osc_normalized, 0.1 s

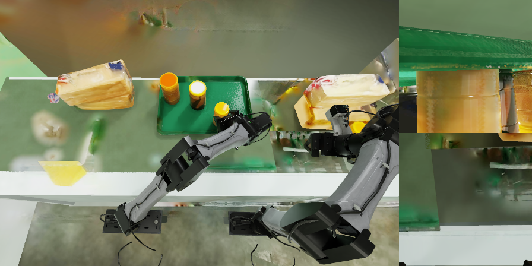R 237 -398 213, 31 3 -95, 0 -100 -3, 91. L 410 -98 70, 74 40 -55, -44 90 5, 53. Camera 19 -2 813, 39 -1 -92, 2 -100 2

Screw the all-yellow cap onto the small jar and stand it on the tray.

[-0.003, 0.000, 0.000, 0.000, 0.000, 0.000, -0.99, 0.000, 0.000, 0.000, 0.000, 0.000, 0.000, 0.74]
